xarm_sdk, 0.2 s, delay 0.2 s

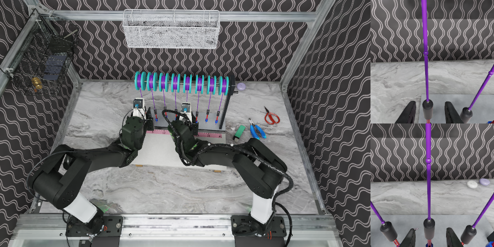R 401 -37 173, 97 -8 -22, -8 -100 1, 33. L 419 138 180, 98 -8 -19, -8 -100 1, 33. Camera -138 -21 921, 55 -1 -83, 0 -100 1
right.set_servo_cartesian([401.4, -36.7, 173.0, 177.9, -77.3, -2.7])
right.set_gripper_position(308)
left.set_servo_cartesian([418.8, 137.6, 179.7, 177.5, -79.2, -1.9])
left.set_gripper_position(309)

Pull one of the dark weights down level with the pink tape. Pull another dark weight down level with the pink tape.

right.set_servo_cartesian([405.4, -36.1, 176.9, 181.2, -77.9, -5.0])
right.set_gripper_position(304)
left.set_servo_cartesian([420.1, 139.4, 176.3, 181.9, -78.7, -6.6])
left.set_gripper_position(305)
